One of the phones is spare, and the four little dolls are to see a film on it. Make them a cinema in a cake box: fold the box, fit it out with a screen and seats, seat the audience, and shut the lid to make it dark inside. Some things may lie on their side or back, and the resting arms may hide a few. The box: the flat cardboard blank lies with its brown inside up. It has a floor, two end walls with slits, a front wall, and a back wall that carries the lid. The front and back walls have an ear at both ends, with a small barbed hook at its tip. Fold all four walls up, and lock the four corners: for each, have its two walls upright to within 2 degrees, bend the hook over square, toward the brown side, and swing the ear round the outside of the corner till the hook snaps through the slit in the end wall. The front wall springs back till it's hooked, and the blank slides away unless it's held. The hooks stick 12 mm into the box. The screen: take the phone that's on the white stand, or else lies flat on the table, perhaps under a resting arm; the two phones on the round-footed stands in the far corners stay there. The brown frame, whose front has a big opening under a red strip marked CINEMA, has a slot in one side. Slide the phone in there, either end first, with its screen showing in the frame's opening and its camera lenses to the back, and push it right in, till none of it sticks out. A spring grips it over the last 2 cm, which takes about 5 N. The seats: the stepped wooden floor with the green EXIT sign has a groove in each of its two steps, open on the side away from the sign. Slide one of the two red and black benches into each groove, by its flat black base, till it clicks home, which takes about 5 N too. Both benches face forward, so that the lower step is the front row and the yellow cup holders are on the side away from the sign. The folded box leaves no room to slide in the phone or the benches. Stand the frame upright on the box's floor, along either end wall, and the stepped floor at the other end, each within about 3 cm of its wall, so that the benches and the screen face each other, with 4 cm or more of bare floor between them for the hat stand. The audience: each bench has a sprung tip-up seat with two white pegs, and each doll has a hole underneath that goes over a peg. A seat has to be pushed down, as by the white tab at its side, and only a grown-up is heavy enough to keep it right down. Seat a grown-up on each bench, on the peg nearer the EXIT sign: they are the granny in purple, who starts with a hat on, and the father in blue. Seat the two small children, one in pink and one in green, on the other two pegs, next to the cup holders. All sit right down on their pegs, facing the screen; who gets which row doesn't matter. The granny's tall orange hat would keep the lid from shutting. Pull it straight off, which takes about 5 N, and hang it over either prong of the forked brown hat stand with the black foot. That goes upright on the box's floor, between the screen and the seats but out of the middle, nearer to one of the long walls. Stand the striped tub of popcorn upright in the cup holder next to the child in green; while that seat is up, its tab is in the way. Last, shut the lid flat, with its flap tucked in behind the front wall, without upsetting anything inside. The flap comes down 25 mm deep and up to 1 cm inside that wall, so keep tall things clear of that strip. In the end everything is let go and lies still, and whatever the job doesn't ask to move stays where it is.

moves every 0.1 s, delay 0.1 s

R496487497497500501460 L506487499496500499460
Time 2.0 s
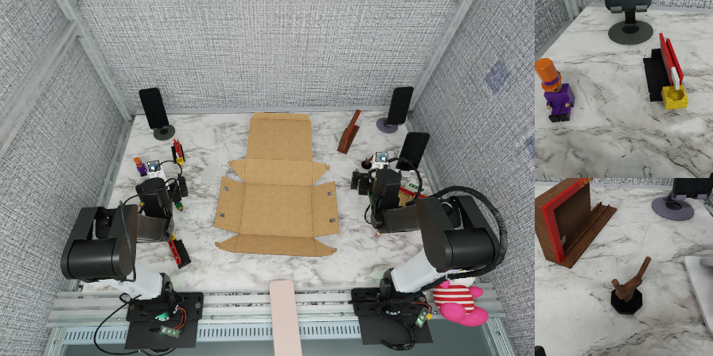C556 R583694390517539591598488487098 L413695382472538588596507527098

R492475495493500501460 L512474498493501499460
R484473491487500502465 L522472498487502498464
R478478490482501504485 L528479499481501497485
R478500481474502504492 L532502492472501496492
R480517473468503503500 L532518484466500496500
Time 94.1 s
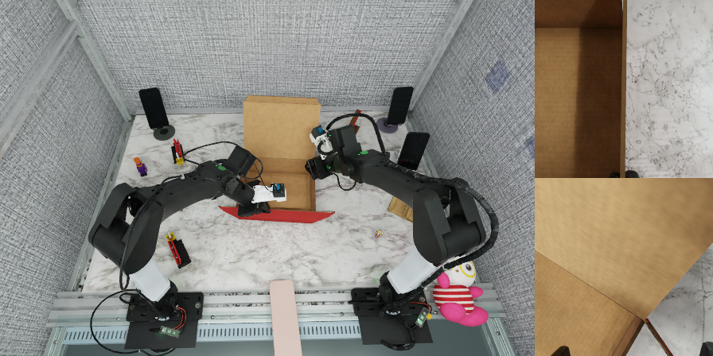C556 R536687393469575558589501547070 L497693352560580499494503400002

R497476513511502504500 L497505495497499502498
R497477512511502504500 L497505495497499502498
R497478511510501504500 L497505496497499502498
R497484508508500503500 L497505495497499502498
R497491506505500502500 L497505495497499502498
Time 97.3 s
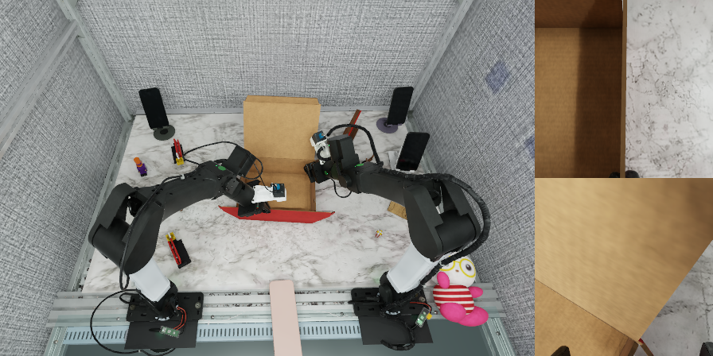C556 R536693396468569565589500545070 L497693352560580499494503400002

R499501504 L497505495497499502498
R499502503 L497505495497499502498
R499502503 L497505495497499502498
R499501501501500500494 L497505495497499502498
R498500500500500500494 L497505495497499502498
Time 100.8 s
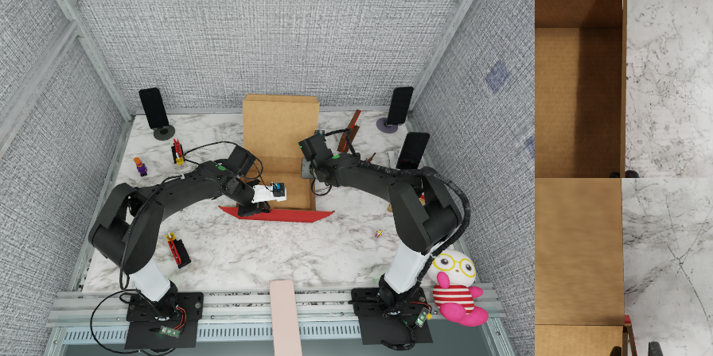C556 R536695394503577563600499495012 L497693352560580499495503400002

R497497496498500500488 L497505494497500502498
R497497496498500500488 L497505494498500502498
R497497497498500500489 L497505494498500502498
R497497497498499499489 L497505494497500502498
R501499497 L497505494497500502498
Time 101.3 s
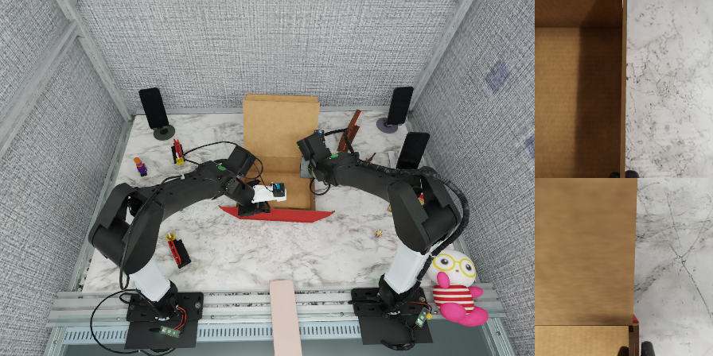C556 R535694394504578563600500494005 L497693352560580499495503400002

R501499497 L497505494497500502498
R500499498 L497505494497500502498
R500499498 L497505494497500502498
R500499498 L497505494497500502498
L497505495497500503498
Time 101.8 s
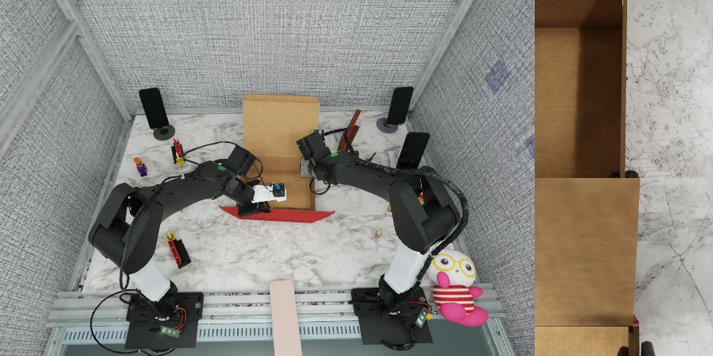C556 R535694394504578562600499494005 L497693352560580499494503400002

L497505495497499503498
L497505495497499503498
L497505495497499502498
L497505495497500502498
L497505495497499503498
L497505495497499503498
L497505495497499503498
L497505495497499502498
L497505495497499502498
L497505495497499503498
R500500499500500500528 L497505495497499503498
R500500499500500500528 L497505495497499503498
R500499500500500500520 L497505495497500502498
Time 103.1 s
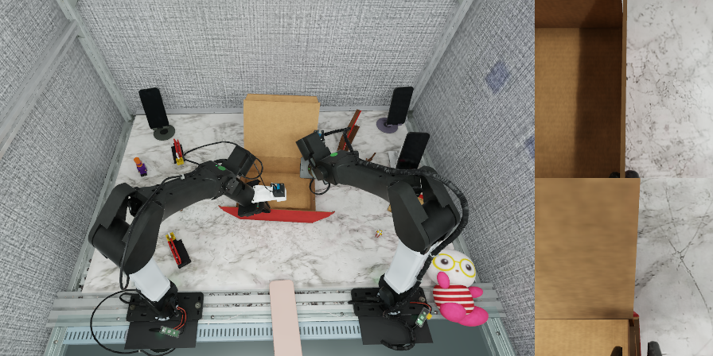C556 R534695391504580560600498495031 L497693352560580499494503400002

R502496506 L497505495497500502498
R503495508503501502500 L497505494497500502498
R502495508503501502500 L497505494497500502498
R502483509503501502500 L497505495497500502498
R502471509503501502500 L497505495497499502498
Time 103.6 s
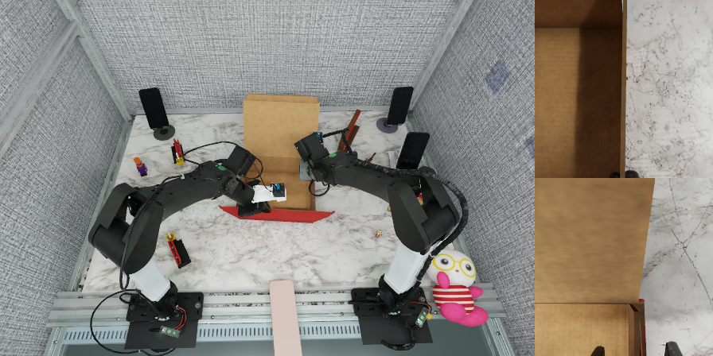C556 R535695391505580559600498495031 L497693352560580499494503400002

R500460508 L497505495497500502498
R500456506 L497505495497500502498
R502472501 L497505495497499502498
R504490497497499497500 L497505495497500502498
R505504494496499496500 L497505494497500502498
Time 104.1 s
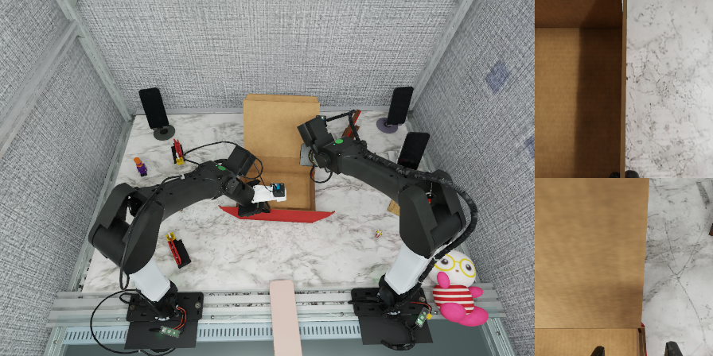C556 R533681396502577564600503493031 L497693352560580499494503400002

R504506495496499497500 L497505495497500502498
R506505486492504502500 L497505495497500502498
R510506475488508506500 L497505494497500502498
R512505466484513509500 L497505494497500502498
R513503461483516511500 L497505495497500502498
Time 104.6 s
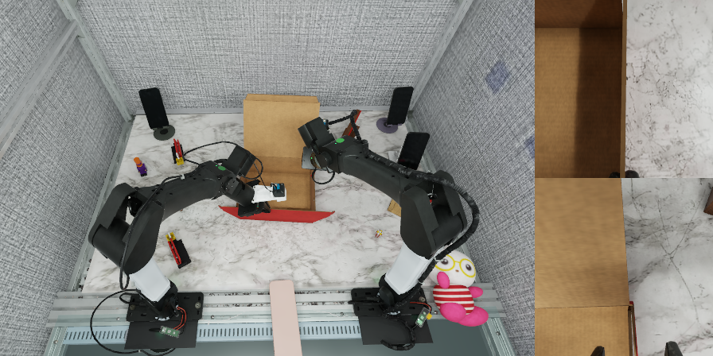C556 R535682391503582557599503490031 L497693352560580499494503400002

R514504459481518510500 L497505494497500502498
R514507457480519510500 L497505495497500502498
R515508456479520509500 L497505495497499502498
R514507456478520508500 L497505495497500502498
R515507455478521507500 L497505494497500502498
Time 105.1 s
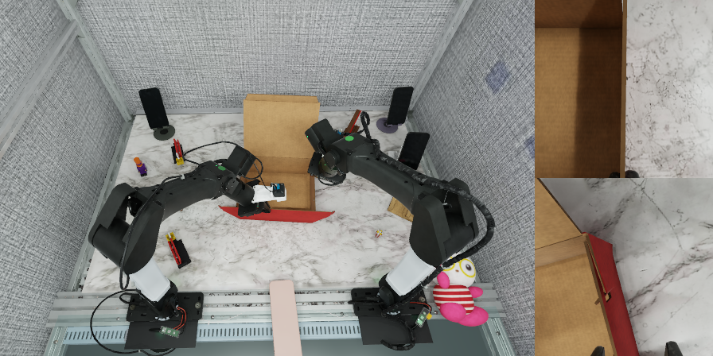C556 R539683376502593537593512465031 L497693352560580499494503400002

R515507454478521506500 L497505494497500502498
R514506456479520505500 L497505494497500502498
R513506459481518503500 L497505495497500502498
R512507463483515502500 L497505495497500502498
R509507471486511500500 L497505495497500502498
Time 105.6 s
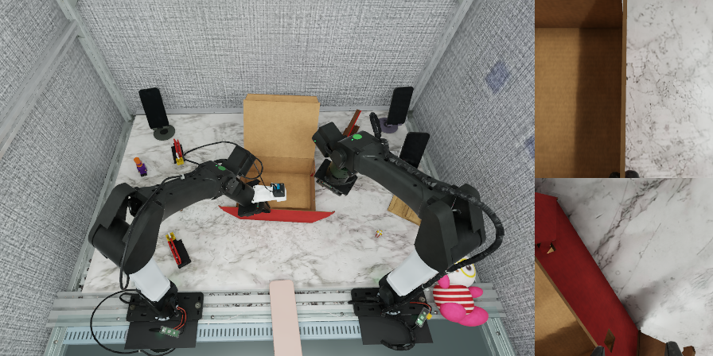C556 R542683364499598518581511443031 L497693352560580499494503400002

R509507474488509499500 L497505495497500502498
R510508475488508498500 L497505494497500502498
R510508476489507498500 L497505494497500502498
R510508477489507498500 L497505495497500502498
R510508478489506498500 L497505494497500502498
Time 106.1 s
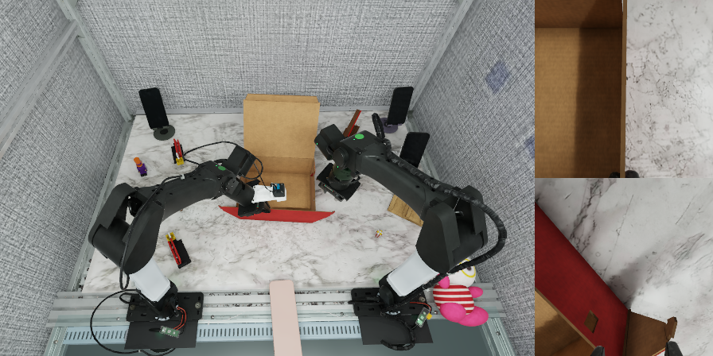C556 R543683359498599511575508435031 L497693352560580499494503400002

R511509477489506498500 L497505494497500502498
R511509477489506498500 L497505495497499502498
R510509479490505497500 L497505495497500502498
R509508482491503497500 L497505494497500502498
R508508484493502497500 L497505494497500502498
